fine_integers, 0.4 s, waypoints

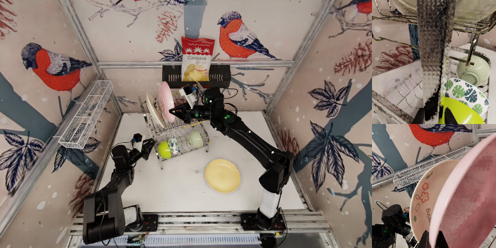R 365 120 416, 20 97 -11, 92 -23 -32, 6. L 346 245 202, 77 -63 -11, -63 -78 2, 21. Camera -111 62 898, 64 0 -77, -1 -100 -1
36456,12000,41571,-15710,-8909,-10660,605,34625,24489,20186,19340,-6644,17273,2090

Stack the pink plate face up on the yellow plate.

36202,11783,42236,-15604,-8907,-10834,0,34625,24492,20443,19145,-6796,17518,0
